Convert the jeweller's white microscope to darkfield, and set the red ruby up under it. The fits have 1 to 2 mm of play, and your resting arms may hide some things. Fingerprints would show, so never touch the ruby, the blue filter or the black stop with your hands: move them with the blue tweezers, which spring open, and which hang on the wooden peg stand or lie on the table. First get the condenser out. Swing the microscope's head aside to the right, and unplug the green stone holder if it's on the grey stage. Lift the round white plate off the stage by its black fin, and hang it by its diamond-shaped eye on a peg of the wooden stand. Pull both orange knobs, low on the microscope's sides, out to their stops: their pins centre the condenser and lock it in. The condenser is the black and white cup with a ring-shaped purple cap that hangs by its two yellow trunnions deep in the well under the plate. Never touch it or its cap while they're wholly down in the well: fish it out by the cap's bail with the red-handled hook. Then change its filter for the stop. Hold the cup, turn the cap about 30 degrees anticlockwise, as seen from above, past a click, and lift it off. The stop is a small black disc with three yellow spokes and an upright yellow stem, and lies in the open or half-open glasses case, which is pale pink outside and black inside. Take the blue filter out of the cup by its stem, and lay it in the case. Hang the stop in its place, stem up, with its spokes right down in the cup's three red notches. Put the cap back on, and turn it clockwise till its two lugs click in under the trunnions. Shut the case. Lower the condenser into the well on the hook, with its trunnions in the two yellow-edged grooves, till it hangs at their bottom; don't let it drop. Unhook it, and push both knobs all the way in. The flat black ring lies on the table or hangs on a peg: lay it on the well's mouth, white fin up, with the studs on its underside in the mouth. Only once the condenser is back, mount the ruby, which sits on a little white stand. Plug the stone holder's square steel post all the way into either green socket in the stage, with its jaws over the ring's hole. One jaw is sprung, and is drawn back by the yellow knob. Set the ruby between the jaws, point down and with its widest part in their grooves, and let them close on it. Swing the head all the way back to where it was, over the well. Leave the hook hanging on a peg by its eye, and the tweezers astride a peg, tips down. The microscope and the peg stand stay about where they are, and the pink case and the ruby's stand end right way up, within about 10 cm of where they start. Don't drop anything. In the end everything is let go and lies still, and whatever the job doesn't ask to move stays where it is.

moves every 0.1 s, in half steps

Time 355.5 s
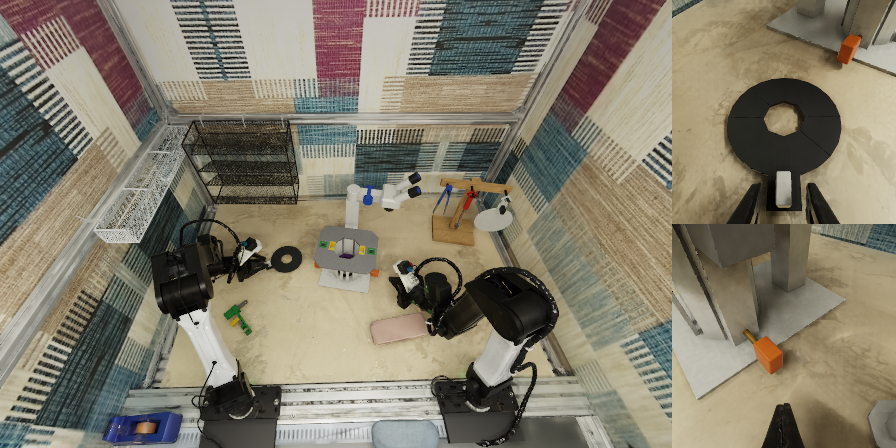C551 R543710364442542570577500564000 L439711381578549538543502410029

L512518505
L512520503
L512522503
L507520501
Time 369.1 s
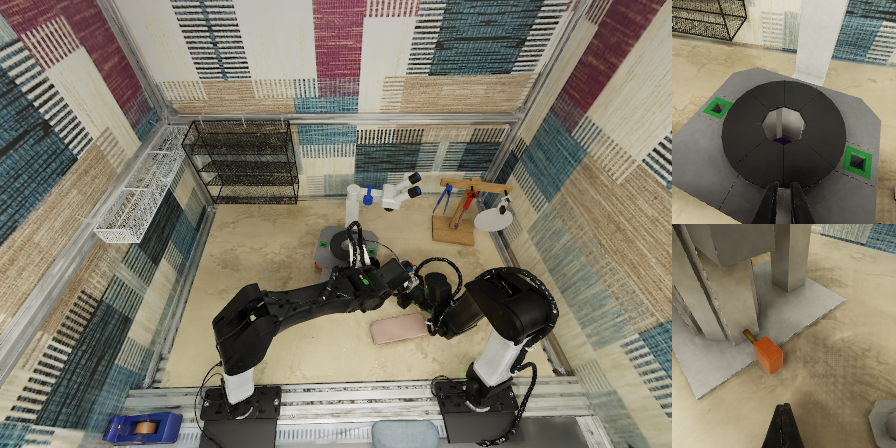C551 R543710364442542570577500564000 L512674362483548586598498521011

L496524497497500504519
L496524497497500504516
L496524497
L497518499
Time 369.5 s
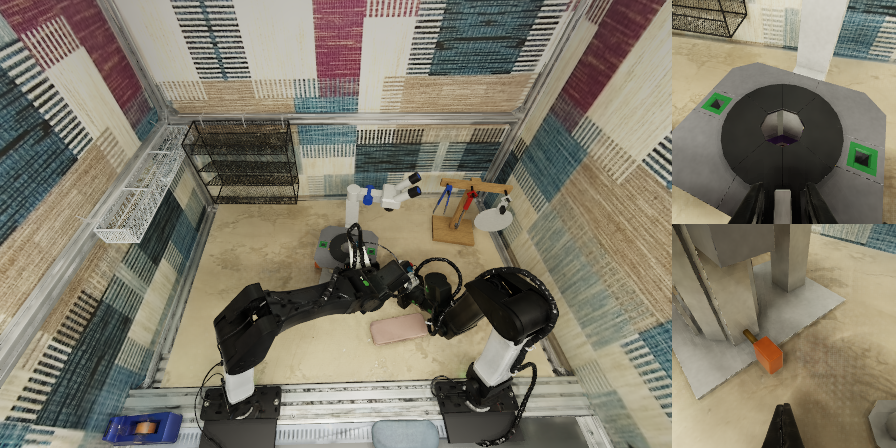C551 R543710364442542570577500564000 L512676362482548586598499521028

L497510499
hold
hold
hold
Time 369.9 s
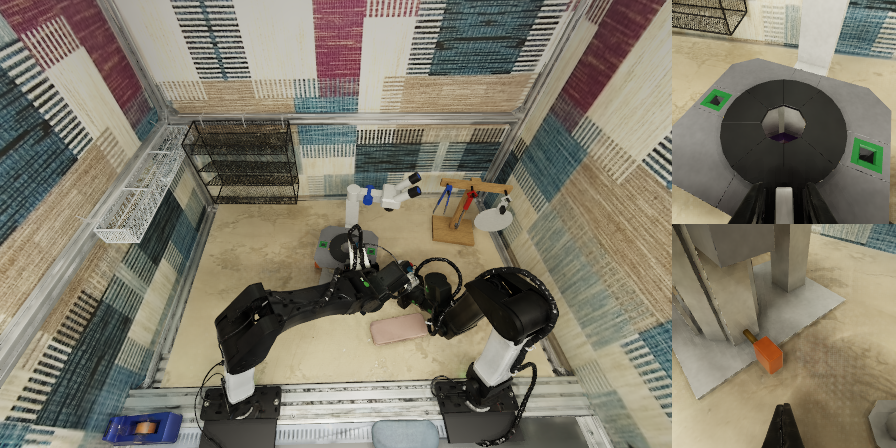C551 R543710364442542570577500564000 L512677362482549586598500521028

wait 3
L503492488
L506486475
L506480466
L506474466
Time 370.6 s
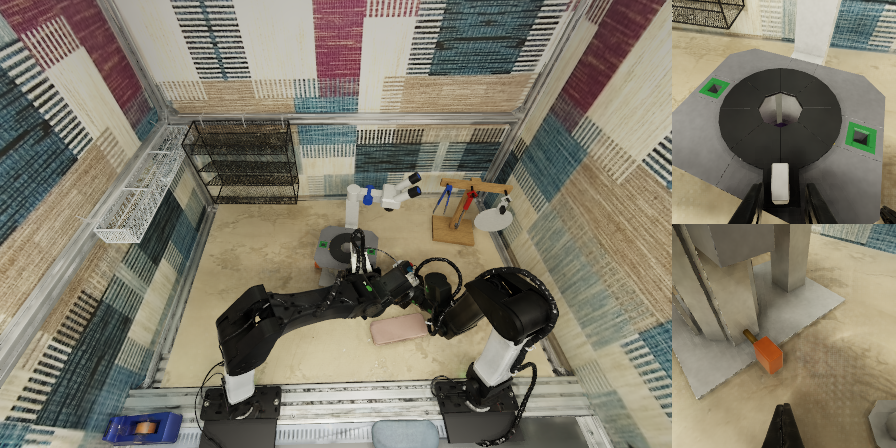C551 R543710364442542570577500564000 L513678358483550585598500519028

L500466473
L497464486
L497462490504496500500
L496460491506496499500
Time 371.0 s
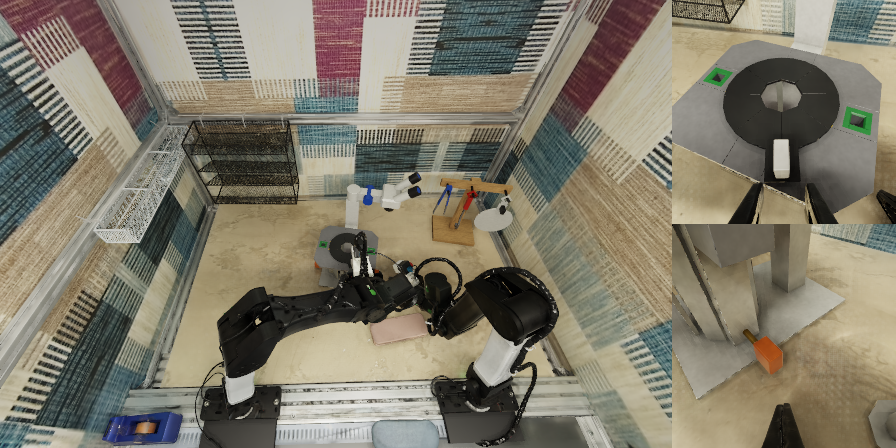C551 R543710364442542570577500564000 L514678355483551584598501519028

L499458489506496499500
L498460487506496499500
L498458487507496501500
L496462491507496501500
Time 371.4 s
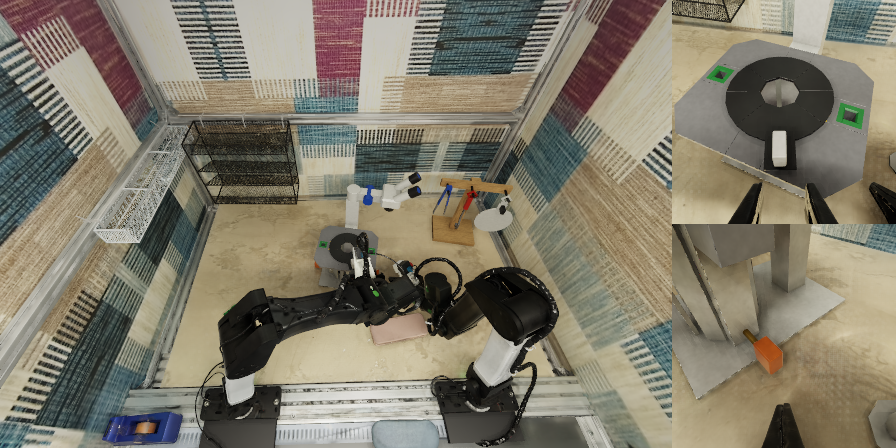C551 R543710364442542570577500564000 L515676352483552584598500520028

L494466496507498501500
L492470502507498501500
L493470504509498500500
L493470504509498500500
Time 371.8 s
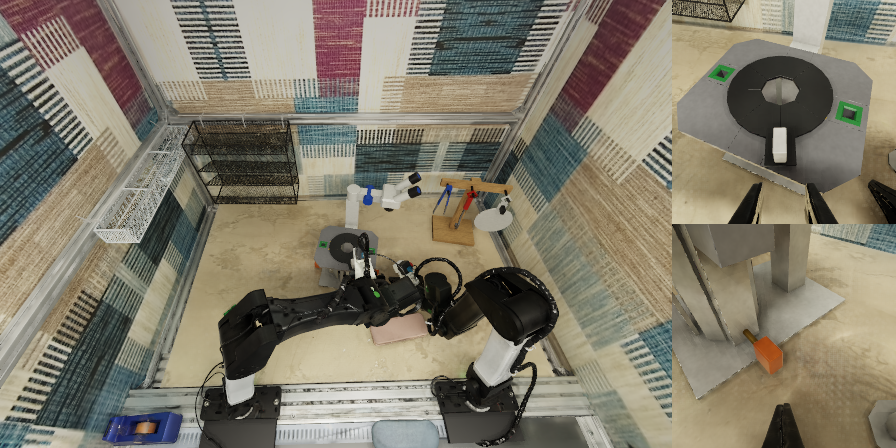C551 R543710364442542570577500564000 L515676352483552584598500520028

L493470504509498500500
L495472503507498501500
L495476503
L498482501
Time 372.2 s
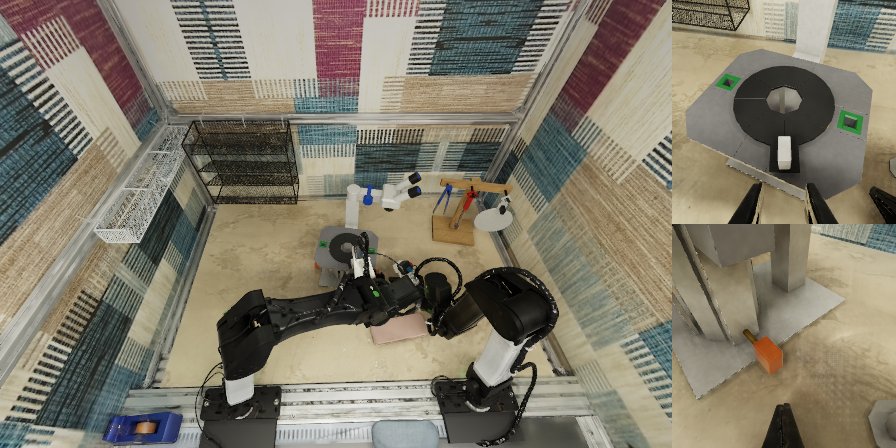C551 R543710364442542570577500564000 L514673352482549585598500521028

L500488500
L502494499
hold
hold
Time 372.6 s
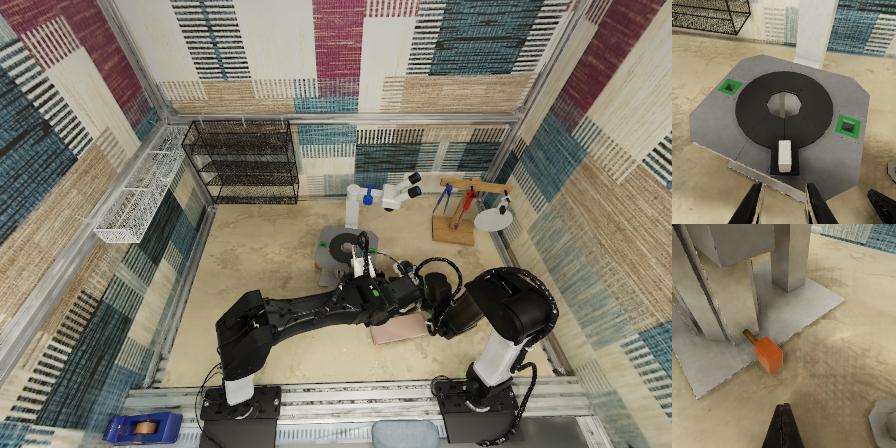C551 R543710364442542570577500564000 L514672352482549585598500521028

hold
hold
L478488486497490490500
L453476472494480483500
L453476472494478483500
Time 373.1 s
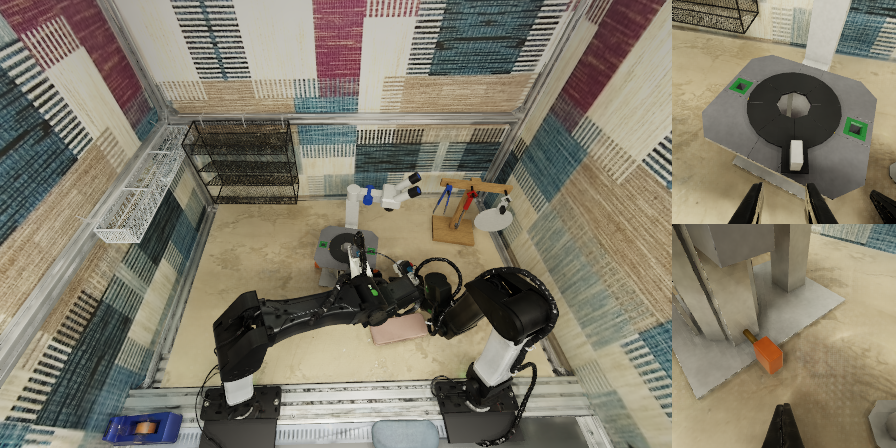C551 R543710364442542570577500564000 L510669351480549585597496525028

L447476468492476479500
L440488465489472478500
L430506465486470476500
L427516469484466472500
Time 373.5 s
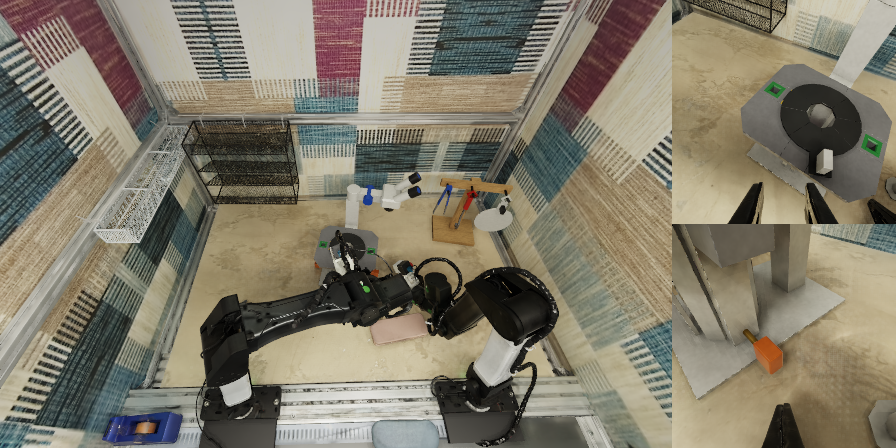C551 R543710364442542570577500564000 L503664347476553582592485537028

L421530474482464471500
L413546478480460472500
L409558478477458471500
L412558479476458469500
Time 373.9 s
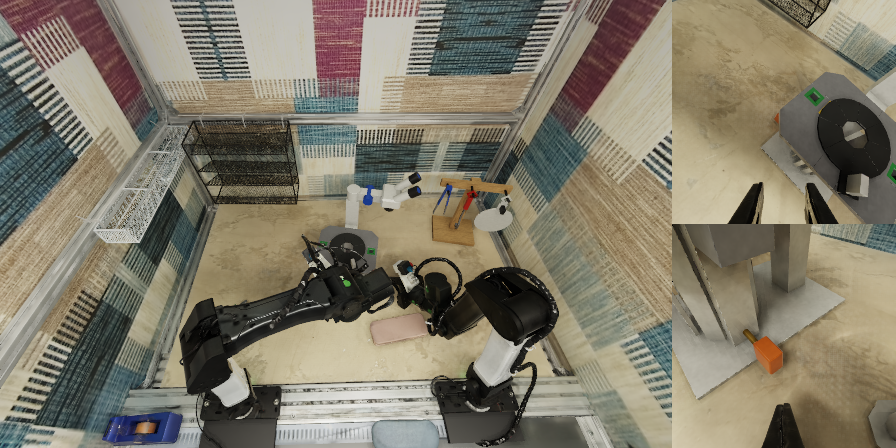C551 R543710364442542570577500564000 L490665345471560574579471554028

L415556477478458468500
L417554476478460468500
L421556474478460468500
L421556474477460467500
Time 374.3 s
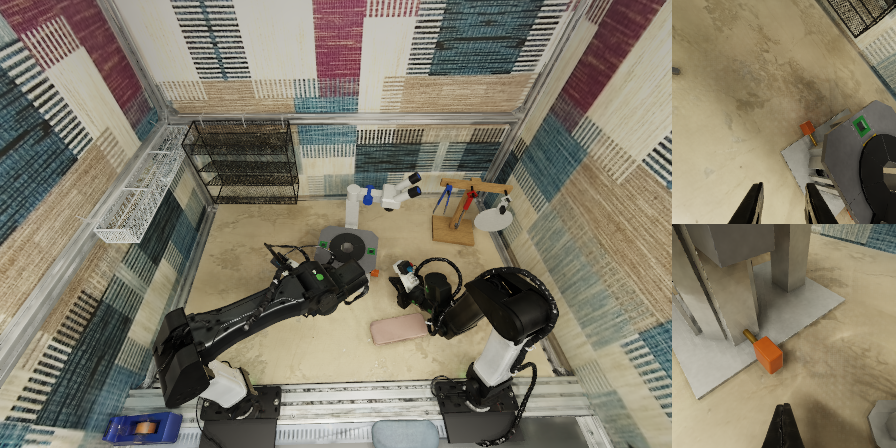C551 R543710364442542570577500564000 L476668344467569564560463571028

L425556474477462467500
L428556475476462465500
L432556475476464465500
L435556476478464464500
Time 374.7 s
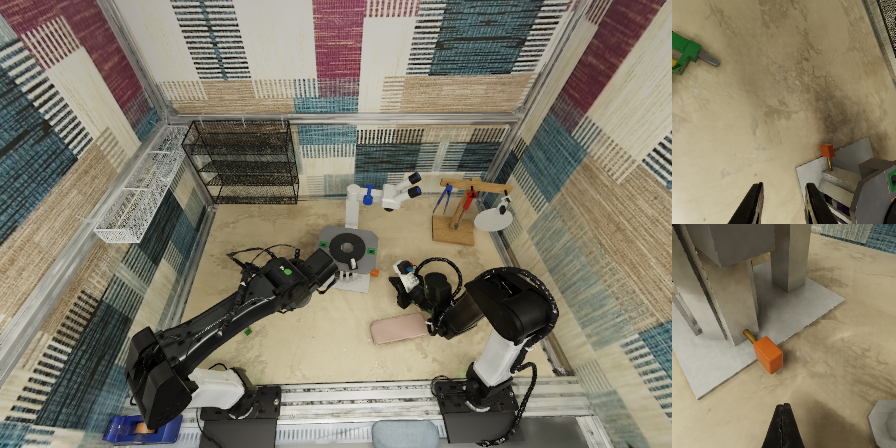C551 R543710364442542570577500564000 L462672342467578553537459583028

L439556476478464464500
L439556476479466461500
L443554479479466461500
L445554478479468461500
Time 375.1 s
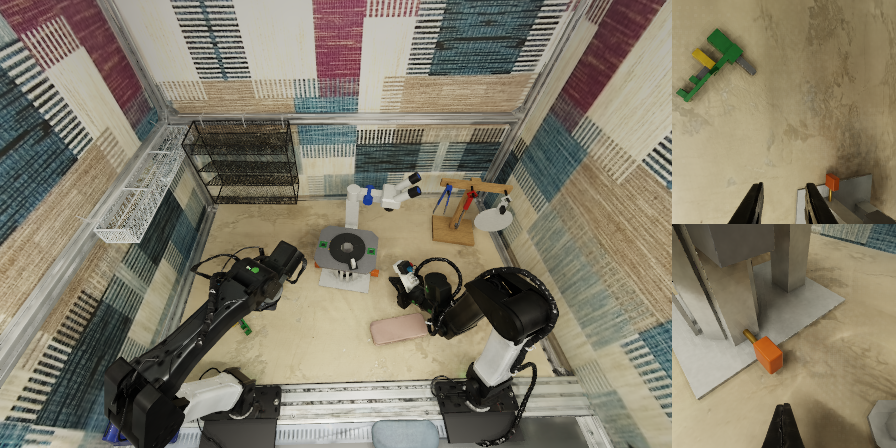C551 R543710364442542570577500564000 L448676339470585542509458591028

L450552480480470459500
L450554480480474459500
L454552483480474459500
L455550486482476458500
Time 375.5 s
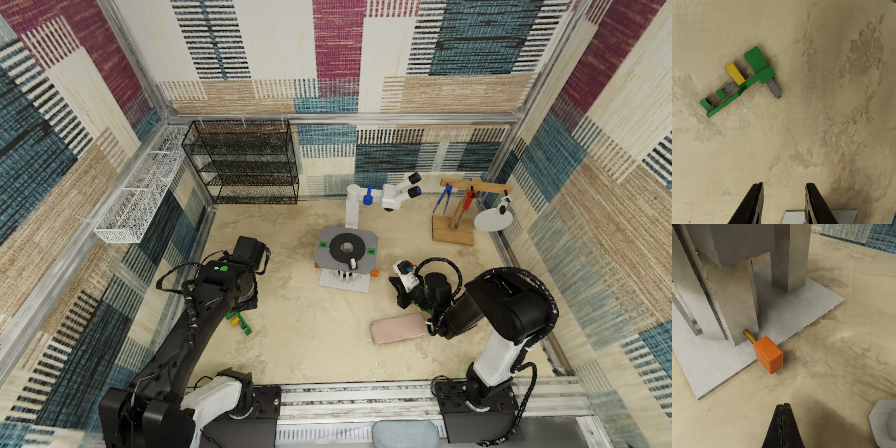C551 R543710364442542570577500564000 L435679337476592531481464591028

L458550487483478457500
L458550487485478456500
L462550490485480456500
L465550492485480456500
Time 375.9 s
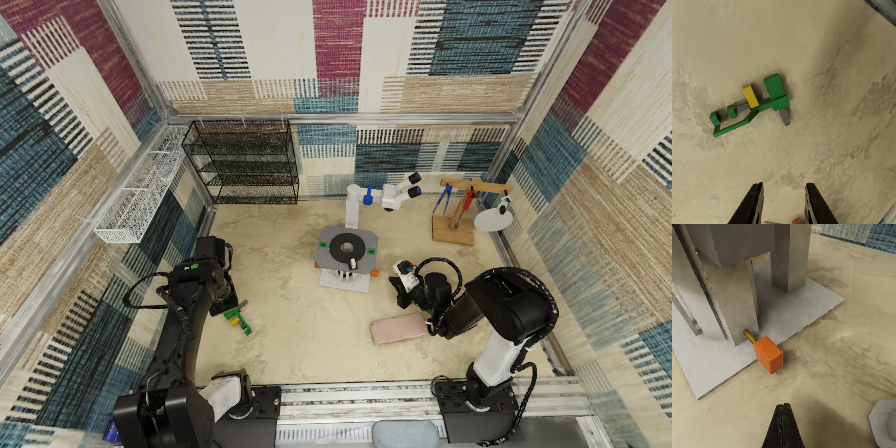C551 R543710364442542570577500564000 L423683334485596523458473586028

L472550498488484457500
L479546502491486460500
L485556510497486462500
L488566517498484463500
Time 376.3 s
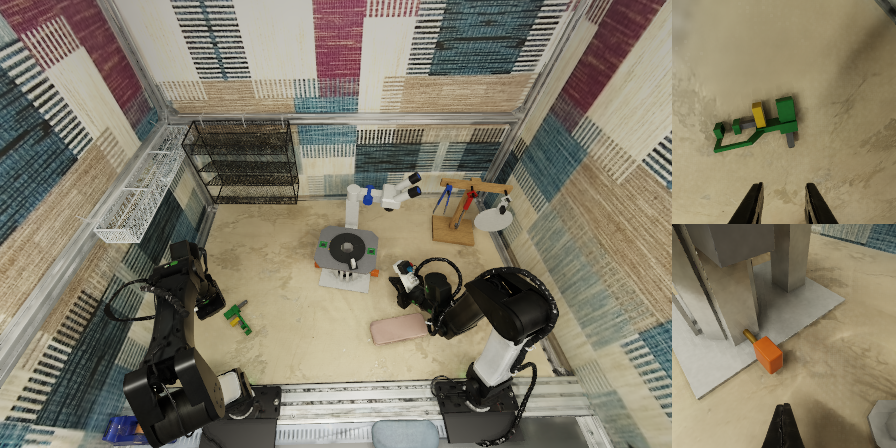C551 R543710364442542570577500564000 L415689333496599516443485581028

L498560519499488470500
L504564513499490471500
L507560510498492474500
L507560505498490474500
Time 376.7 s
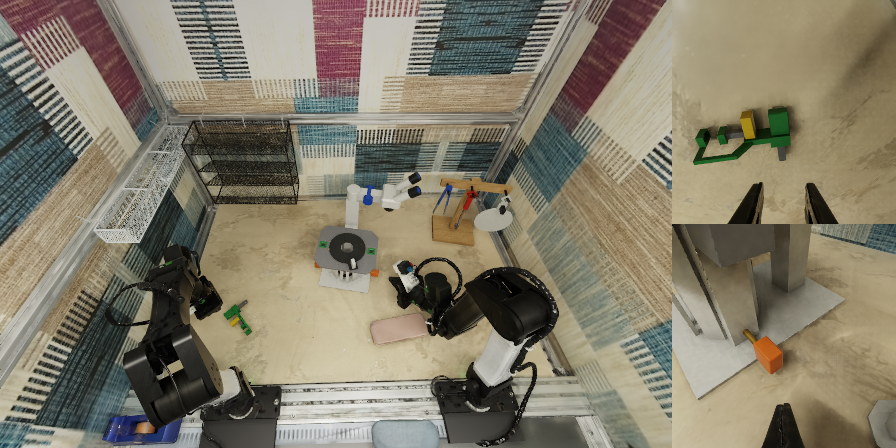C551 R543710364442542570577500564000 L412696335502599516437489577028

L510556506498492477500
L513550505498492479500
L512544503498492479500
L513542500498492479500
